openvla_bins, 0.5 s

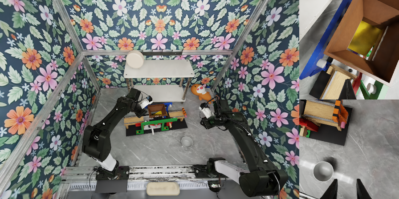R 349 149 790, -16 26 95, 93 -28 23, 30. L -38 90 860, 44 32 84, 56 63 -53, 0. Camera 908, 0 -63 -78

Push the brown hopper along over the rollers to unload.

128 128 128 128 128 128 83 141 126 130 129 130 130 0
